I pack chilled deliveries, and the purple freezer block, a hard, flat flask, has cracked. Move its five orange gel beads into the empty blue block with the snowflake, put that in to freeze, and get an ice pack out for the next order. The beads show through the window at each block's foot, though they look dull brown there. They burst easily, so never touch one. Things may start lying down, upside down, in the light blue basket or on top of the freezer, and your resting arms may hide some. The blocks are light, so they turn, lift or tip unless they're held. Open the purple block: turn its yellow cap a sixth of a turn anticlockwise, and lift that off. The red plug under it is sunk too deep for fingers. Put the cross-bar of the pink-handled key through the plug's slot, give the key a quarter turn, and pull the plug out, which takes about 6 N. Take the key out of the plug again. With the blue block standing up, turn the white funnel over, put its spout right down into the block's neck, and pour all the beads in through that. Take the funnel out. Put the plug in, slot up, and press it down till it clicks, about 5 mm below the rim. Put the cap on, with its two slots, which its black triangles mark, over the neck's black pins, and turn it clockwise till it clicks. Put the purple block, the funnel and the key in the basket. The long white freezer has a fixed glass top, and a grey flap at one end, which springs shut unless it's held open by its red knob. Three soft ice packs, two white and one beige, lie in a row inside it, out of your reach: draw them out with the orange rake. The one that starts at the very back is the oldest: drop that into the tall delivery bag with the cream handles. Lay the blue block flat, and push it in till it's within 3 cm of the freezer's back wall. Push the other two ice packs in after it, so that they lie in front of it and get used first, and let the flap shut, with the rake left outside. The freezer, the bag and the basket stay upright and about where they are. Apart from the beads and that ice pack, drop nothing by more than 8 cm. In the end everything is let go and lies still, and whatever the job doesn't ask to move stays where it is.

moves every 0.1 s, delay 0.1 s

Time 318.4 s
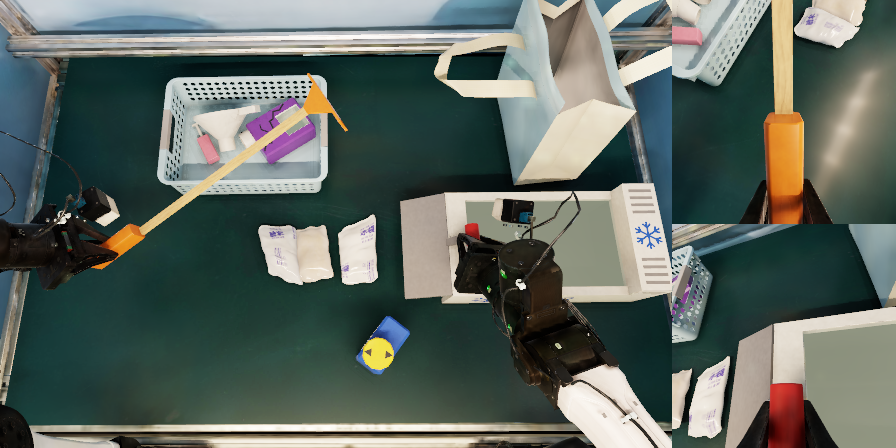C573 R553689302483565574597524501020 L416682295550584519551489415022

R497480508504503474490 L493476475498469496490
R496481508505503473490 L487480481498469498490
R495481508505503473490 L483484485498469499490
R493481508505503473490 L478487492498470501490
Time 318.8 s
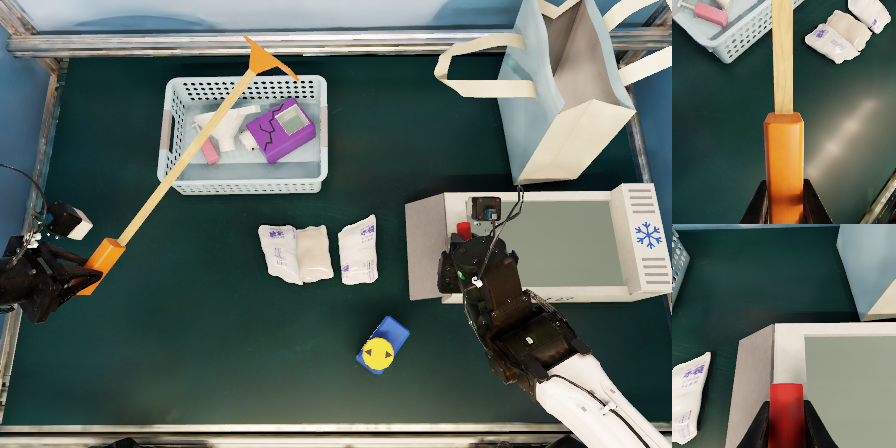C573 R551687302501567574600498501020 L414675286546584530573484433022

R492481508505503472490 L473490496498470503490
R491482508506503473490 L469494501498471507490
R490482508506503473490 L466496504498470509490
R489483508506502473490 L463501508499470512490
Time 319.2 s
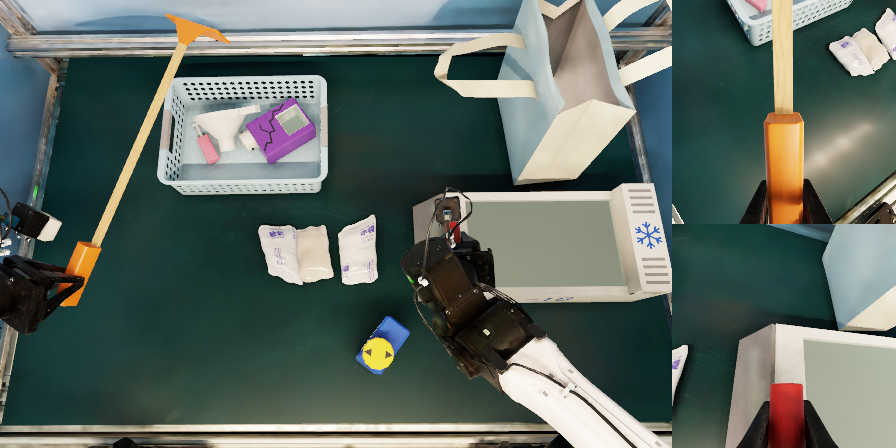C573 R548687302520565574595470501020 L409672283537585537588481456022

R488484508506502473490 L459504512501469514490
R490487508506501475490 L459516514501473515490
R491490508506501476490 L460526516501477515490
R493492507505501480490 L463526517501482515490
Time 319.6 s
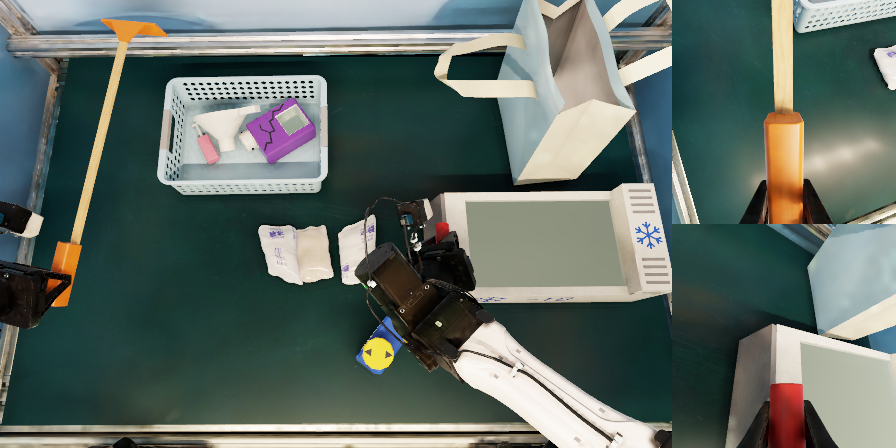C573 R545687302536557574584445501020 L402677283522590539597485480022

R493493508505501484490 L467529515502489514490
R493493509504501488490 L470533515503495513490
R494494509504501491490 L476532513503499511490
R495493509503500494490 L477534508502500510490
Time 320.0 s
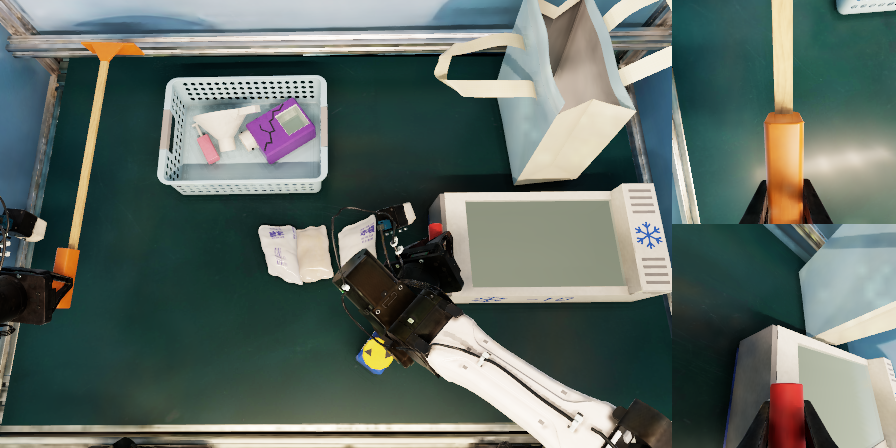C573 R543688302544550575574433501020 L397688284514592536599490489022

R495493508503500497490 L477534506502502511490
R495493508503500498490 L478532505503502511490
R495492509503500498490 L479533502502502510490
R495492509503500498490 L480530503503502510490
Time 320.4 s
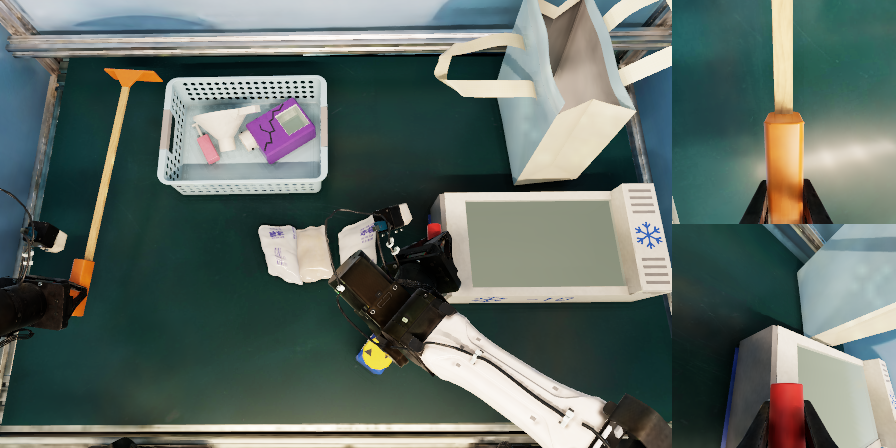C573 R543688302545549575572431501020 L396700282514594532599490487022

R495493508503500498490 L481527503503502510490
R495493508503500499490 L482520505504502510490
R495493508503500499490 L480515509505501510490
R495492508503500499490 L479512512506500510490
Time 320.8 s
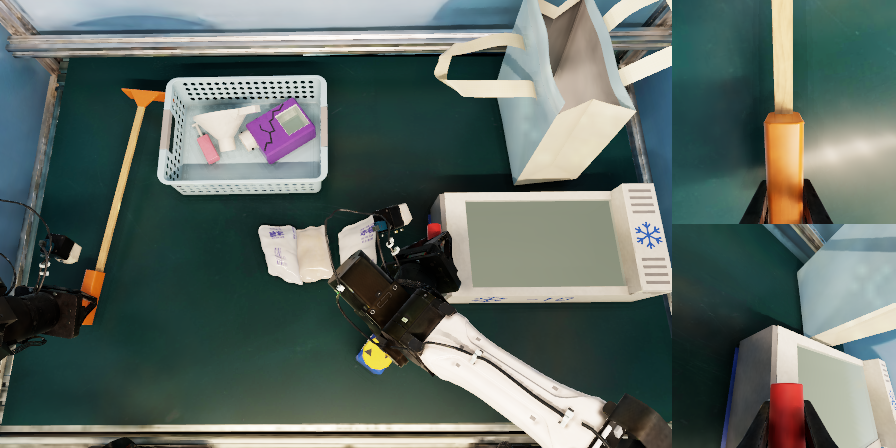C573 R543688302545548575572431501020 L396709280514594530598491484022

R495493508503500499490 L479512513506499510490
R495492508503500499490 L481510511505499509490
R495492508503500499490 L483509508504499508490
R495493508503500499490 L484507507503499507490
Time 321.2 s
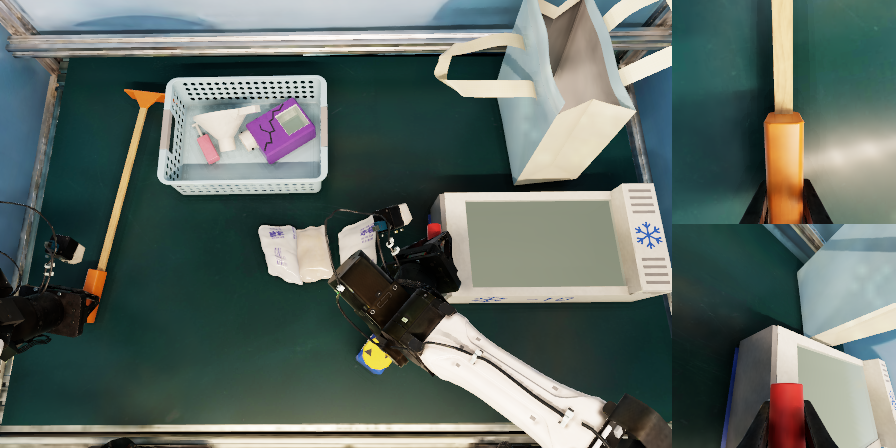C573 R543688302545548575572431501020 L395713281512594532598493483022

R495493509503500499490 L486508505502498507490
R495493508503500499490 L486511504502498506490
R495493508503500499490 L487511504502498506490
R495493508503500499490 L487511504502498506490
R495493508503500499490 L487511504502498506490
R495493508503500499490 L487511504502498506490
R495493508503500499490 L487511504502498506490
R495492508503500499490 L487511504502498506490
R495493508503500499490 L487511504502498506490
R495492509503500499490 L487511504502498506490
R495492509503500499490 L487511504502498506490
R495493508503500499526 L487511504502498506526
R495493508503500499526 L487511504502498506526
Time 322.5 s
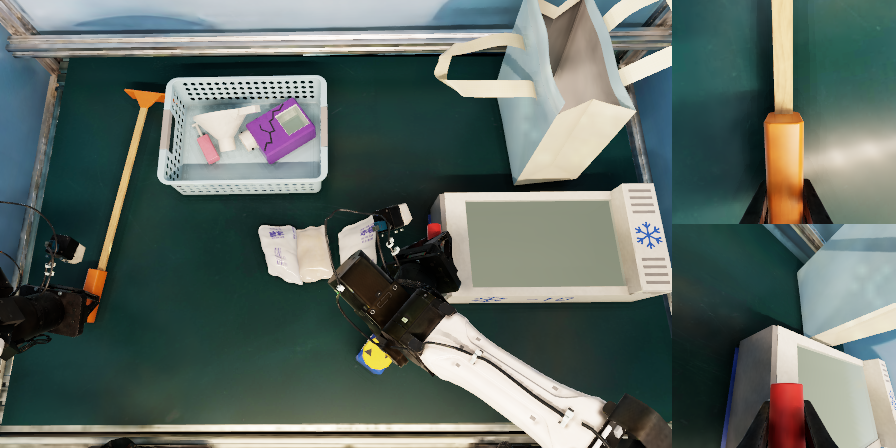C573 R543688302545548575572431501021 L395713281512594532598493483023

R495493508504500499522 L487511504502498506522
R500499504 L487506503502498506500
R504506499 L488502503501499506500
R504508497 L491500502501499505500
